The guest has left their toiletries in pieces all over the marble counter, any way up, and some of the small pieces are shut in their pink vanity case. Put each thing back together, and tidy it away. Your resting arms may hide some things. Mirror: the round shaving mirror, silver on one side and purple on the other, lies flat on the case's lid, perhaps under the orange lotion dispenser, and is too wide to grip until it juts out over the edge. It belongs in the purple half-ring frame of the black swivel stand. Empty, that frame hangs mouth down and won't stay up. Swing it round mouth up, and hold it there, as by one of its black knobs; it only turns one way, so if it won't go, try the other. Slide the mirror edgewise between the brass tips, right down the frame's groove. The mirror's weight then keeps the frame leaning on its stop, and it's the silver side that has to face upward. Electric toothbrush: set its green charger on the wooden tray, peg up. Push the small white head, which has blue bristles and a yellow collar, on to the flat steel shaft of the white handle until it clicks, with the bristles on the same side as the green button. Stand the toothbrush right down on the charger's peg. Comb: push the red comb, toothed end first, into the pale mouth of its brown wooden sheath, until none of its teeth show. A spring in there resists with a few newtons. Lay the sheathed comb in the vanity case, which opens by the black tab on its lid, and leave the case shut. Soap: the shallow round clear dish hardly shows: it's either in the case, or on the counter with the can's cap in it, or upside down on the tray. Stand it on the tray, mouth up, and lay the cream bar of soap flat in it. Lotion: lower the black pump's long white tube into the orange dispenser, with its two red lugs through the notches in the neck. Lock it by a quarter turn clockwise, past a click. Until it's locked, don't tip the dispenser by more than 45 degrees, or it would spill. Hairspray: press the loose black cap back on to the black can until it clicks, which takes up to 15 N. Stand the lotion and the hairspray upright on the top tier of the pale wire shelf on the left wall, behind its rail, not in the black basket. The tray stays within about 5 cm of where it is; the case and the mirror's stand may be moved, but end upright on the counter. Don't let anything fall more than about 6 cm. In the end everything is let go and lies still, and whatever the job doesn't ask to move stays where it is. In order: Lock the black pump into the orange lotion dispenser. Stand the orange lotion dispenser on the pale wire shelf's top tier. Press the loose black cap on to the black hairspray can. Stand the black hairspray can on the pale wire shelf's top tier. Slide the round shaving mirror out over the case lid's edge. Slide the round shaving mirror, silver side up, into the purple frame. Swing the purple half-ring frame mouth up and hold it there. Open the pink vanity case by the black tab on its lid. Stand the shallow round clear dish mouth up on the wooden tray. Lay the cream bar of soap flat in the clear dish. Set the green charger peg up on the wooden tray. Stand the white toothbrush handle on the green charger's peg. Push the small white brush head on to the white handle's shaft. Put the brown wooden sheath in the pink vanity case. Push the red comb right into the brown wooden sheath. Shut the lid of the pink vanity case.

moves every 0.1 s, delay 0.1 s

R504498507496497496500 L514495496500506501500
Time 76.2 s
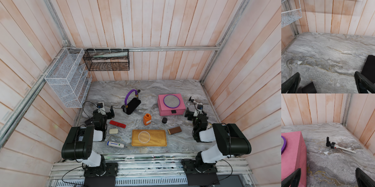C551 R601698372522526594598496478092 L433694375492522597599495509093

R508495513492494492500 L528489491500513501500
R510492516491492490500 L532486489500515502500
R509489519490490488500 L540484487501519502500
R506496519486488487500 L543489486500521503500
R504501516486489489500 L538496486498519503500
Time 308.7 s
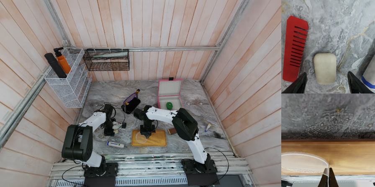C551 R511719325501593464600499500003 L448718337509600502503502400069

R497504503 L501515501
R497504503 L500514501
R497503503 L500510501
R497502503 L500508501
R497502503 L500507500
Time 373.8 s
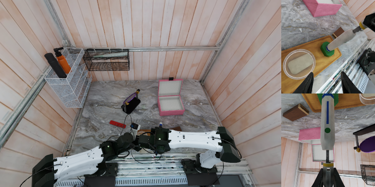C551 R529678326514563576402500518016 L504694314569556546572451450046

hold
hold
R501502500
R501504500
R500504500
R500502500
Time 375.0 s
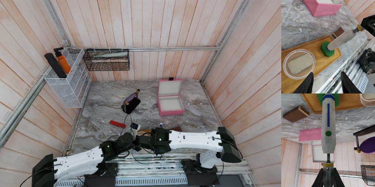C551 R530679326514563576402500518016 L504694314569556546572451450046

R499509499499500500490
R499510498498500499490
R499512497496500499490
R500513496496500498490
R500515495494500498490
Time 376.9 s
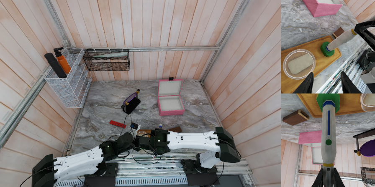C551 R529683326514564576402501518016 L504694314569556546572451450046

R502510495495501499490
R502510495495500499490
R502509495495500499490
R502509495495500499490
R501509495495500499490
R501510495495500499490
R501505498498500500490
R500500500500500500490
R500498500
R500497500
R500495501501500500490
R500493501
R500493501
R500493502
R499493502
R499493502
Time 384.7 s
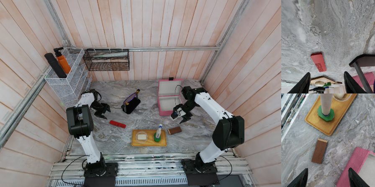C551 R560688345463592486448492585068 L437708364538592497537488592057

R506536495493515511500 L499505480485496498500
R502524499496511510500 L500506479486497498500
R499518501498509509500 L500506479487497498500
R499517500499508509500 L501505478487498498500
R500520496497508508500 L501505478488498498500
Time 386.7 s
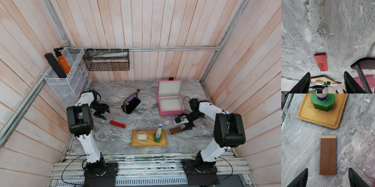C551 R568708341449585486471499596068 L436709363538592492535493594057

R495500498499502505500 L502503485492499498500
R495500498499502505500 L502503485492499498500
R495500498499502505500 L502503485492499498500
R495501498499502504500 L502503485492499498500
R496501498 L503503485492499498500
R498501499 L503503486492499499500
L502503489494499499500
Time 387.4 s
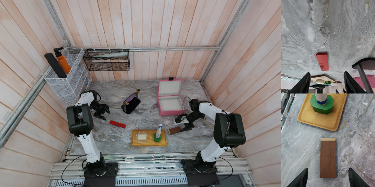C551 R567708340446583486473498596068 L436709362539592490534496594057

L502502491495499499500
L502502492496500499500
L502502492496500499500
L502502492496500499500
L502502492496500499500
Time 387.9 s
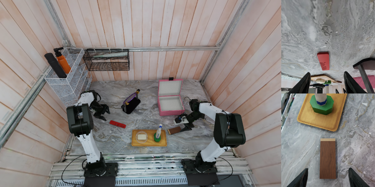C551 R567708340445583486473498596068 L436709361539591489534497594057

L502502492496500499500
L502502493496500499500
L501502494497500500500
L501502496
L501501498
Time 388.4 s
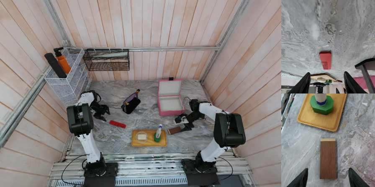C551 R567708340445583486473498596068 L436709360540591487534499594057

L501501498
L501501498
L501501498
L501501498
L501501498
L500501498
L500501498
L500501498
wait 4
R500510500 L505510498501500502500
R500519500 L509518496501499503500
R501525500 L510522498503499505500
R501524502 L509517505506499505500
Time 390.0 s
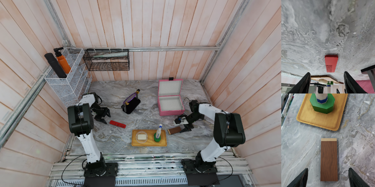C551 R567711339445582486473499596068 L438714355539590482533505594057

R501519505 L506511511509499505500
R500515505 L503506513509499504500
R500513504 L502503513509499504500
R500511503 L502500513509500503500
R500511503 L502501512508500503500
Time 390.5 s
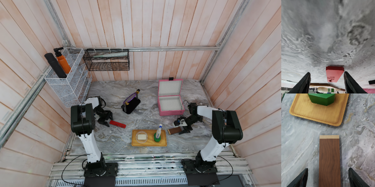C551 R567718339445582486474499596068 L441721354536592482533506594057

R500511502 L502500512508500502500
R500512501 L503502511507500502500
R500509501 L502502511507500502500
R500506502 L502502511506500501500
R500503502 L501502510506500501500
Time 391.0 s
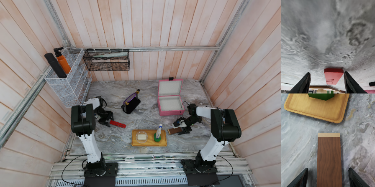C551 R567721340445583486474498596068 L442722354535592484532505595057

R500503501 L501502510506501501500
R500503500 L501502510506501501500
R500502500 L501502510506501501500
R500502500 L501502510506501501500
R500502499 L501502510506501501500
R500502499 L501502510506501501500
R500502499 L501502510506501501500
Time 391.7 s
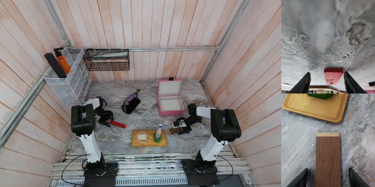C551 R567721340445583487474498596068 L442722354535592484532504595057

R500502499 L501501509505500501500
R500502499 L500501508504500501500
R500502500 L499501507503500501500
L499501506503500501500
L499501506503500502500
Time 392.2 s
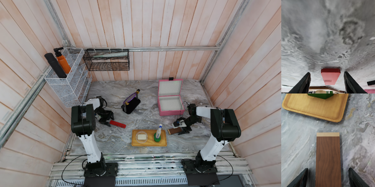C551 R567722340445583487474498596068 L442722355535593486532502595057

L499501506503500502500
L499501505503500501500
L499501505
L498501504
L498501504
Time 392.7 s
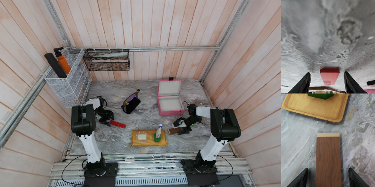C551 R567722340445582486474499597068 L442722356535593487532501595057

L498501504
L498501504
L498501504
L498501504
L498500504
L499500503
L499500503
L499500503
L498500502
L498500502
L499500502
L498500502
L498500502
L498500502
L499500502
R501500500500500500460 L498500502501500501460
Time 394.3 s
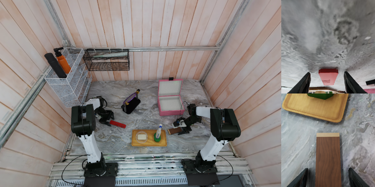C551 R567722340445582486474499597068 L442722356535593488532500595057

R501500500500500500460 L499500502501500501460
R500500500500500500460 L499500502501500501463
R500500500500500500463 L498500501500500501473
R500500500500500500463 L498500502500500501473
R500500500500500500463 L498500502500500501473
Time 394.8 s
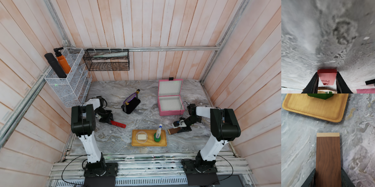C551 R567722340445582486474499597039 L442722356535593488532500595029

R500485500 L499485501
R500470500 L500470501
R500454496503502499490 L504454499504501500490
R498443490506505498490 L508439497509501498490
R496439483510510497490 L514429492515500495490
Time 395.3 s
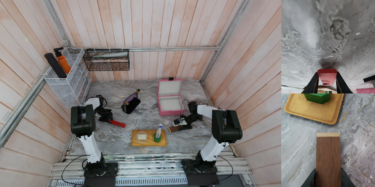C551 R567715342446584490474495596039 L442718357533594490532498595029

R496441480511515496490 L519427489519499492490
R493444478511517496490 L523431484519499489490
R492447480510518496490 L525435483519499488490
R490447486511519496490 L526437486520500487490
R490445490512520496490 L526437487522500487490
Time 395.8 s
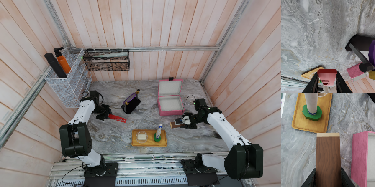C551 R565690337451586517487473595039 L447693354537591517531471591029

R488438498516520496490 L527436489523500487490
R487433503518521495490 L527434491524500487490
R485433507520520496490 L526433492525500487490
R485434510521521496490 L525433493526501487490
R483435514523520497490 L525433493526501488490
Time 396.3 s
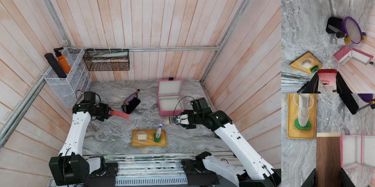C551 R556667335461582542496453588039 L454671349545578543525443578029

R480434516525520498490 L525432493527501488490
R474437517527518500490 L525431494527501488490
R470439517529516502490 L523429494528501488490
R469450513528513506490 L523444496522501490490
R467456511527511510490 L523459497516501493490
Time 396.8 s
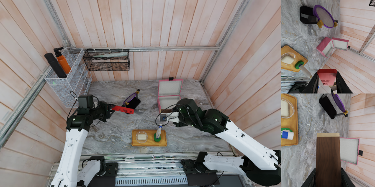C551 R541648335471571565496432573039 L462650345552558563517421558029

R468460509525509513490 L521473499510500495490
R467470504521506516490 L512480502508499497490
R470480501517504517490 L504481504508498498490
R473487499514502517490 L500480504508498498490
R477486499512502517490 L500479503508500498490
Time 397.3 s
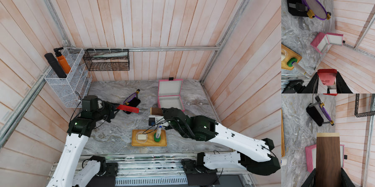C551 R528645333469555577497418557039 L469646344554553565515418555029

R480482499511502517490 L500480502508500498490
R485479501510503516490 L501480501509501498490
R487478503508503515490 L502480501509501498490
R488479505506504513490 L502480501509501499490
R488481505505503512490 L502479501508501499490
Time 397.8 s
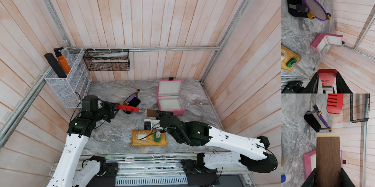C551 R522646332464548580501414552039 L468646344554553566514418555029

R487482504505503511490 L501480502508501499490
R488479504505503512490 L501479501508502498490
R488478504505503512490 L502479501508502498490
R490477504505503513490 L503479501508502498490
R492475503505503513490 L503479501508502498490
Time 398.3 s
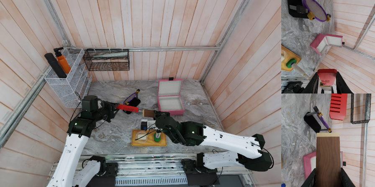C551 R518649333465548580500414551039 L468646344553553566514418555029

R495473503505502513490 L503479501508502498490
R496474503505503513490 L503479501508502498490
R496475503504503513490 L503479501508502498490
R497475502504503512490 L502479501508502498490
R497475502504503512490 L502479501508502499490
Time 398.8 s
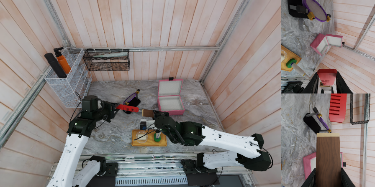C551 R517648333464547581501414551039 L468646344553553566513417555029

R497475502504503512490 L503480500508502499490
R497476502504503512490 L503480500508502499490
R497476502504503512490 L502480501508502499490
R497476502504502512490 L502480501508502499490
R497476502504502512490 L502480500508502499490
R497476502504503512490 L502481500508502499490
R497476502504503512490 L502481500508502499490
R497476502504503512490 L502481500508502499490
R497476502504503512490 L502481500507502499490
R497476502504503512490 L502481500507502499490
R497477502504502511490 L502481500507502499490
R498481502503502509490 L502481500507502499490
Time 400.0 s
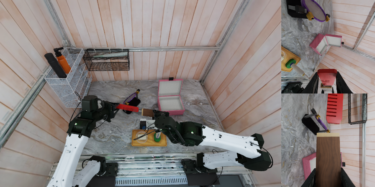C551 R517646333464545582504413550039 L468646344553552567513417554029

R500487501502501507490 L502481500507502499490
R501490501501500505490 L503482500507502499490
R501492500501500504490 L503486499506502499490
R502492500501500504490 L502492499504502499490
R502493500501500503490 L501495500
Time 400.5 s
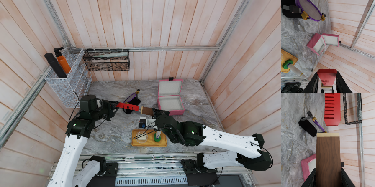C551 R516644333463542583508413548039 L468642345554549569513415550029

R502493500501500503490 L501497500
R502493500501500503490 L501498500
R502493500501500503490 L501498500
R502493500501500503490 L501498500
R502494500501500503490
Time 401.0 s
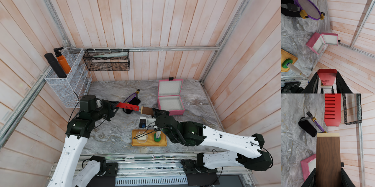C551 R516644333462542583509413548039 L469642344555548569513414550029

R501496500
hold
hold
R500502500
R500502500
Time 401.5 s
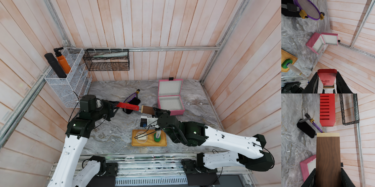C551 R517642333461540583512413548039 L469642344555547569513414549029

R500502500
R500502500
R500502500
R500502500
R500502500
R500502500
R500502500
R500502500
R500502500 L502500500
R500502500 L504500499
L506500499
L506500500
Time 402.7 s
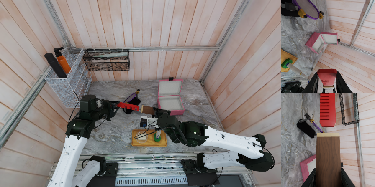C551 R517642333461540583512413547039 L470641344556547568514413548029

L505500501
L504501502500497500490
L501501502500496500490
L498502503499496500490
L498503502499497499490
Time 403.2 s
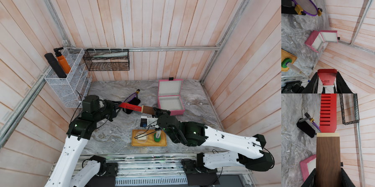C551 R517642334462540583512413547039 L473640343557546568515413546029

L498503502498497499490
L498504502498497499490
L498504502498497499490
L498504502498497500490
L498504502498497500490
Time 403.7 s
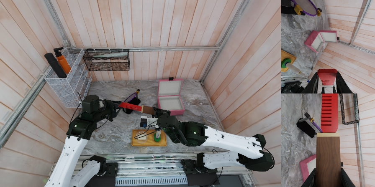C551 R517642334462540583511413547039 L473640343557546569515413546029

L498505502498497500490
L498504502498497500490
L498504502498497499490
L498504502498498499490
L498504502498498499490
L498505502498498500490
L499505501
L499505501
L499504501
L499504502
L498504502
L498505502498498500490
L498505502498498500490
L499505501498498500490
L499506500498497500490
L499506501498497500490
L499506501498497500490
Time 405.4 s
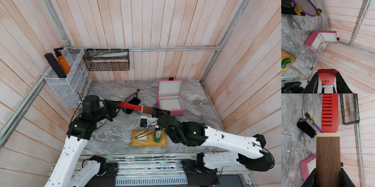C551 R517642333462540583511413547039 L473640343556546569515412546029

L499507501498498499490
L499507501498498499490
L499507501497498499490
L499507502497498499490
L499507502497498499490
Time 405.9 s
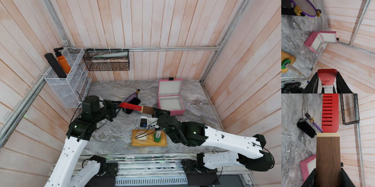C551 R517642333461540583511413547039 L473640343555545570515412545029

L499507502497498499490
L499507502497498499490
L499507502497498499490
L499507501497498499490
L500507501497499500490
L500507501
L499506501
L499506501
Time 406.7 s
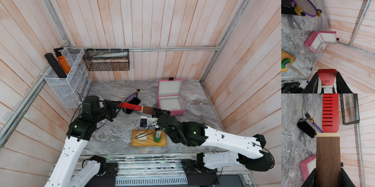C551 R517642333461540583511413548039 L473640343555546570514413547029

L499506501
L500506501
L500506501
L500506501
L499506501
L499506501
L499506501
L500505501
L500505500
L500505500
L499504500
L499505500
L499504500
L499504500
L499504500
L499504500
L500504500
L500504500
L499504500
L499504500
L499503500
L500503500
L500502500
L500502500
L499502500
L499502500
L499502500
L499502500
L499502500
L499502500
L500502500
L502503499
L503503499499499500490
L502503499
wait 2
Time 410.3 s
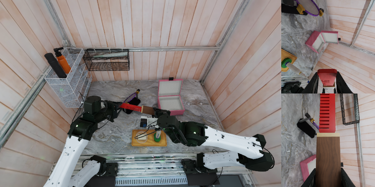C551 R517642333461540583511413548039 L473642343555547569514414548029

hold
L502499500
L504499499
L504498499
L501498500
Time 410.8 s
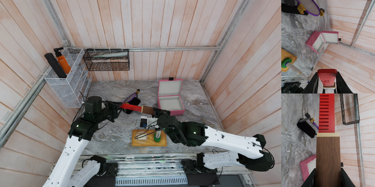C551 R517642333461540583511413547039 L474642343555548569514414549029

L504498499
L507499499
R494499499499499501490 L512498496501502498490
R488498499499497503490 L515498494500504498490
R483497498499496504490 L517498492500505497490
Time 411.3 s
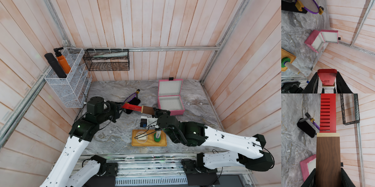C551 R516642333461541583511413548039 L477642342555547569513414548029

R479494498499496506490 L520495491500507496490
R479493498499496506490 L521494490500508496490
R480491499500496506490 L520492491501507496490
R481490499500496506490 L521492491501507495490
R480489499500496506490 L522491491501508495490
